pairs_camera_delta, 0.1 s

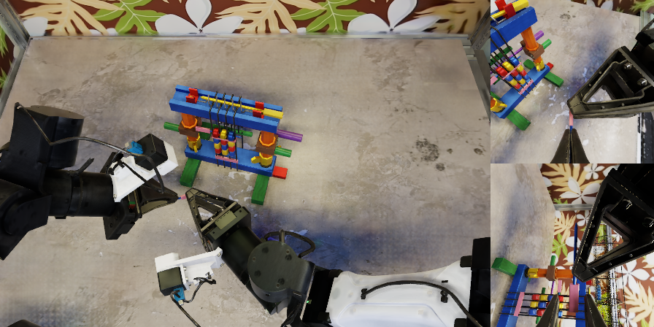R -73 54 579, -65 -62 43, -3 -54 -84, 24. L -112 51 569, 76 10 64, 31 81 -50, 2. Camera 720, -1 -48 -88

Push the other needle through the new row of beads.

R: position x=-2 y=-3 z=-1 rotation rx=-0.3 ry=-0.5 rz=+0.2 grip=+1 | L: grip=-2
